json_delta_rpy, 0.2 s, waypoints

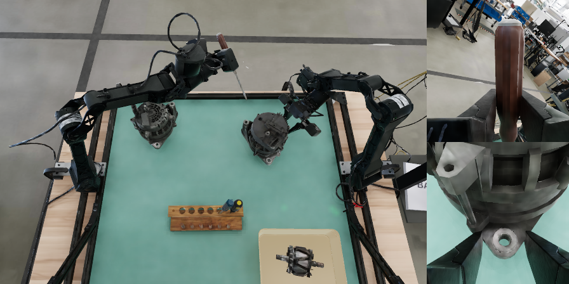R 199 -230 64, -40 62 -67, 84 54 0, 34. L 327 -13 325, 74 -64 -18, -41 -65 64, 18. Camera -296 17 1026, 42 1 -91, 0 -100 -1

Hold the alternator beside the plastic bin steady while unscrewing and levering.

{"right": {"position": {"x": 0.0, "y": 0.1, "z": 0.0}, "grip": 0.00}, "left": {"position": {"x": 1.0, "y": -0.2, "z": -3.4}, "rotation": {"roll": -0.5, "pitch": 0.6, "yaw": 0.0}, "grip": 0.00}}
